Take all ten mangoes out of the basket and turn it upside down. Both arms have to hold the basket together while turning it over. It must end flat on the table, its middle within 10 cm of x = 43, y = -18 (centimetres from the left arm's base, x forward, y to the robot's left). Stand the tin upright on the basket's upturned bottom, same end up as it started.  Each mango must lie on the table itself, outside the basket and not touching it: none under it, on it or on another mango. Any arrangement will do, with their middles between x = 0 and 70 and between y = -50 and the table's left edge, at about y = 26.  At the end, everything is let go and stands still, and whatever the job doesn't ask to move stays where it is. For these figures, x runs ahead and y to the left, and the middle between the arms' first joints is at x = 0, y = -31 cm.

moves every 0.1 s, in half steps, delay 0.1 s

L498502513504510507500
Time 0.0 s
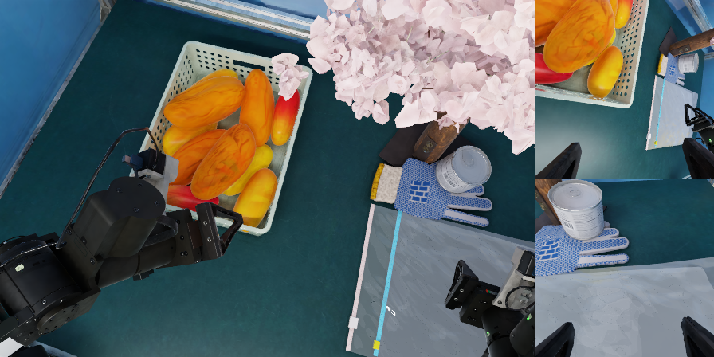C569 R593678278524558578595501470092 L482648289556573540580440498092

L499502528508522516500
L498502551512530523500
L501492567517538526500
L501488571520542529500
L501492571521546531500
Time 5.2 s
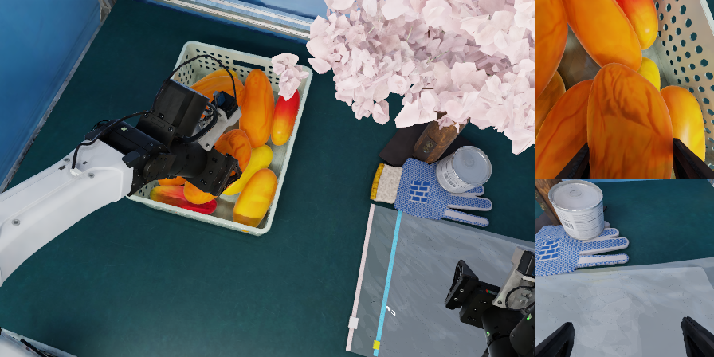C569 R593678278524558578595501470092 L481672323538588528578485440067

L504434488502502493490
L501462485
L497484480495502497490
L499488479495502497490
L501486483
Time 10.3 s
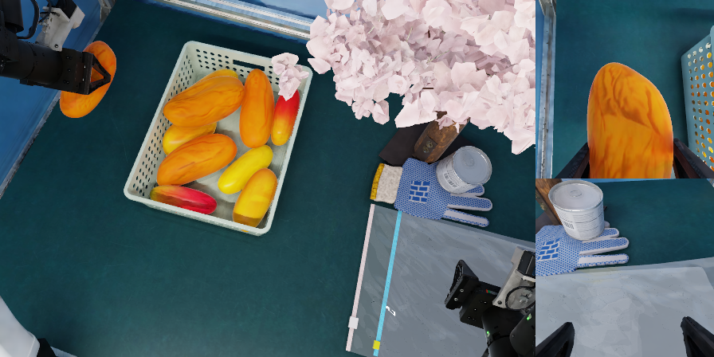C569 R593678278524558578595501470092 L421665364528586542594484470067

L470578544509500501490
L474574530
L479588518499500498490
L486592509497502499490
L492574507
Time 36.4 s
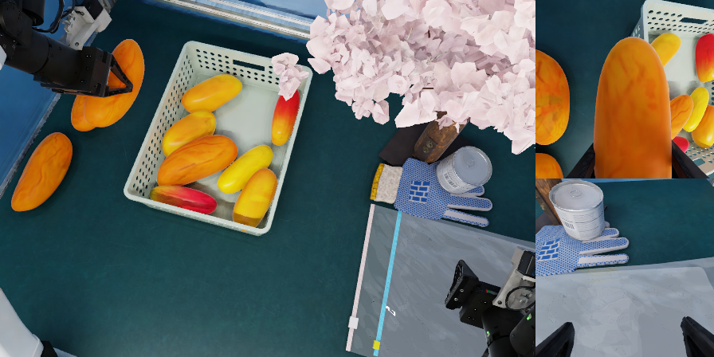C569 R593678278524558578595501470092 L437656350539589523590468470055

L487536506511504496490
L487538506509502497490
L489542506509504497490
L489560499507504496490
L492544501505502496490
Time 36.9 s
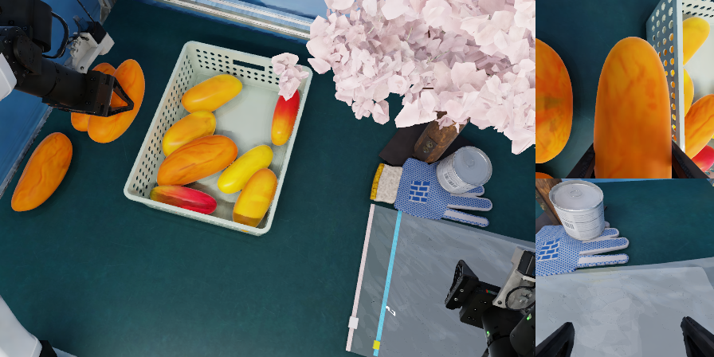C569 R593678278524558578595501470092 L434669349539589523590469469055

L496550499503502495490
L500558500501500496490
L502556493
L503558489494500496490
L503554489492500496490
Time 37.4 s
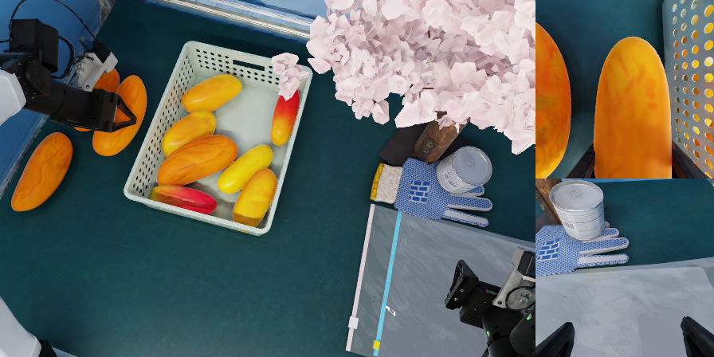C569 R593678278524558578595501470092 L433679348539589524590469469055

L502542487490500495490
L503534484490500495490
L503520484490500495516
L504514482490502495516
L501498477488502496515
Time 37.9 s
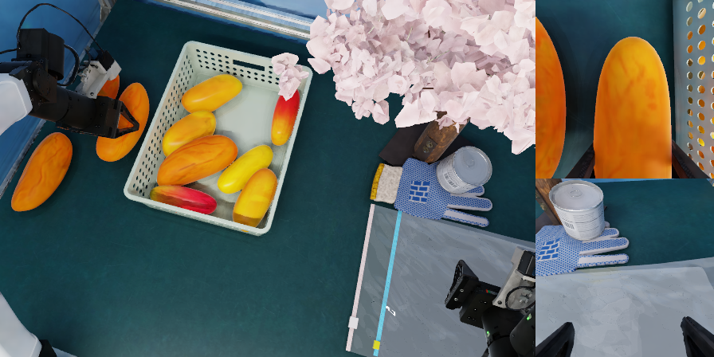C569 R593678278524558578595501470092 L432683347539589523590468470062

L498484469485502494500
L495454466486502496500
L492424471489502497500
L508394474498510501500
L522374471506518504500
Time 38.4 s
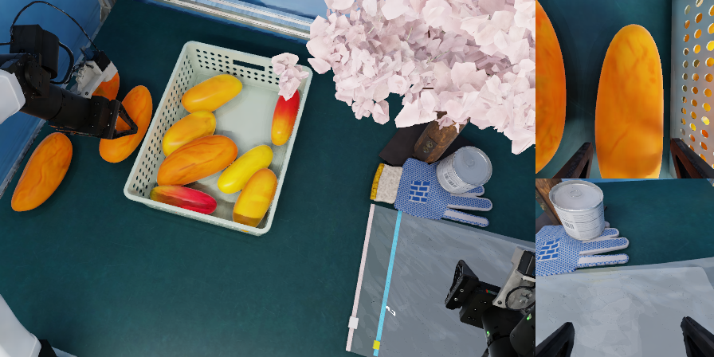C569 R593678278524558578595501470092 L431679345539590517590466471070

L550380460511532509500
L573396452513542513500
L581432447512548517500
L575458452511550521500
L559476457513548521507
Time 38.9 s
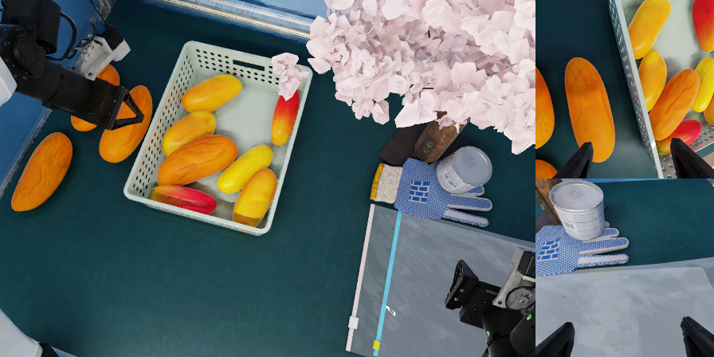C569 R593678278524558578595501470092 L442660341539590519583475450070

L554484461514546523507
L557488462516546522508
L562496458518546521505
L560508459515540518500
L554512465514534516500
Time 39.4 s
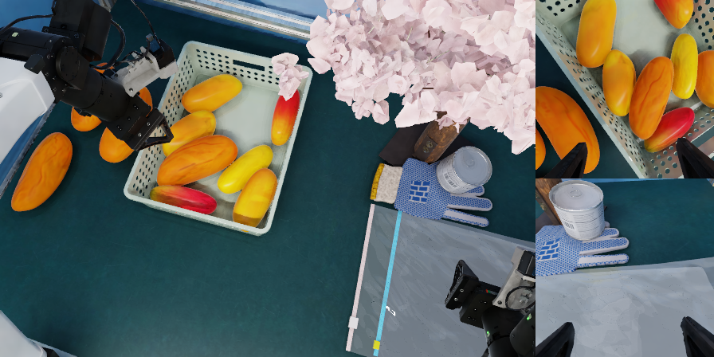C569 R593678278524558578595501470092 L455658334533593516566489426080

L544510475513528513500
L532504481512520511500
L525500481509516508500
L519498481506512506500
L519498481504510505500
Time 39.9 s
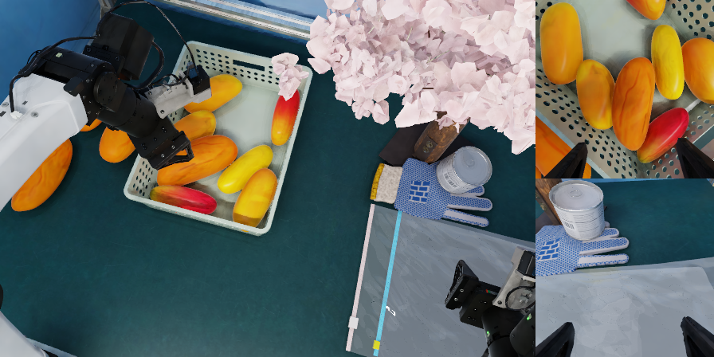C569 R593678278524558578595501470092 L464662330530594516554497416081

L516500480501508504500
L515500480501508504500
L513502481501506504500
L513502481501508504500
L513500481501506504500
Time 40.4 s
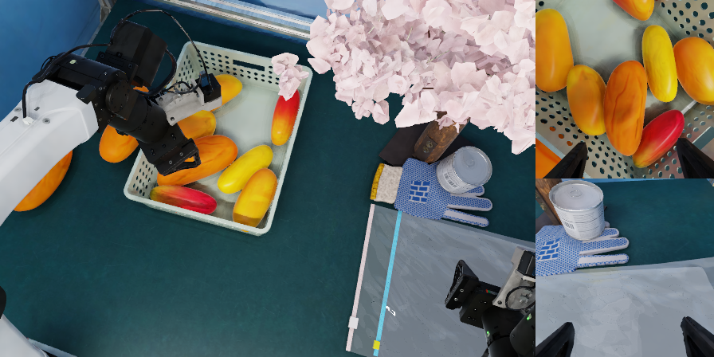C569 R593678278524558578595501470092 L467663328529594515550498413081

L508496485
L504494488
L501494489
L501494489
L501494489
L501494489
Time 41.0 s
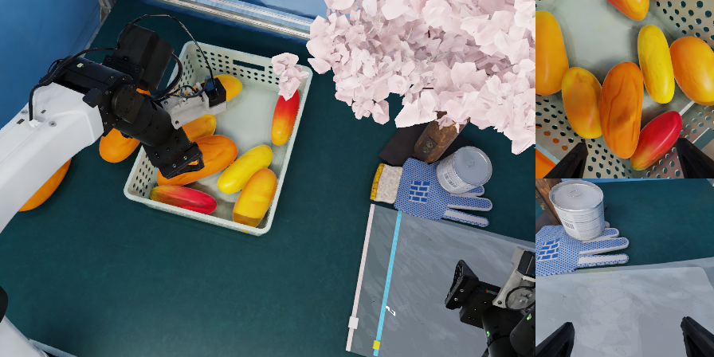C569 R593678278524558578595501470092 L468664327529595515549499413081

L501492491
L500494494
L498500494
L498502494
L498504494
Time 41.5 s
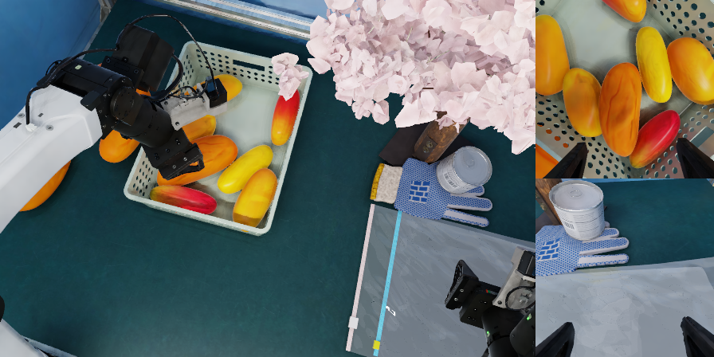C569 R593678278524558578595501470092 L468663326529595516548500412081

hold
hold
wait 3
L504510518516500503500
L506518538532498508500
L515540537539500510506
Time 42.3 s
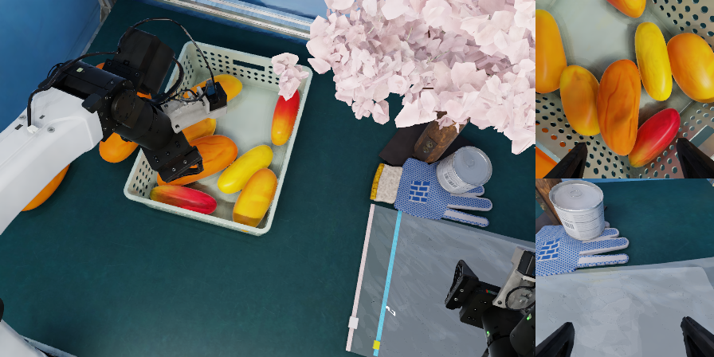C569 R593678278524558578595501470092 L468664326527595516548501412081

L522550541543500509506
L525562536531500504500
L524566534519498500500
L521544537513496496500
L517550532507496496500
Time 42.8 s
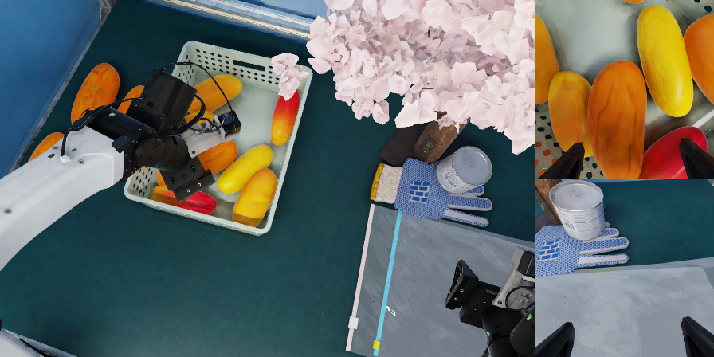C569 R593678278524558578595501470092 L470676326522593529544517412086

L513558521501496497500
L513566515
L515570512498496501500
L510554509496496501500
L506538506
